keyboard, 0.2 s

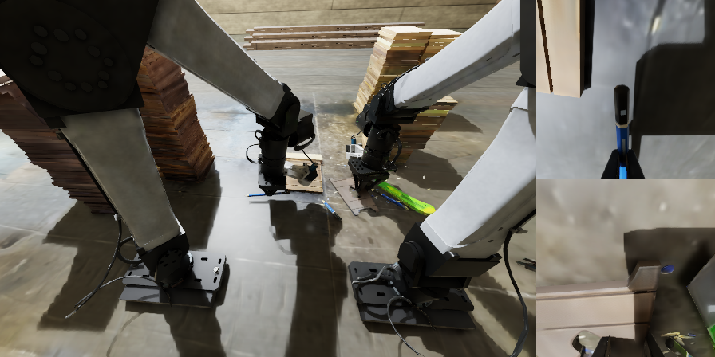R 269 404 332, 4 99 -11, 99 -3 11, 26. L -8 387 309, -9 100 1, 4 1 -100, 7. Camera 418, -2 73 68, 100 3 0

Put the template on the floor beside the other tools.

R> d1 x26 L> f6 s1 x7
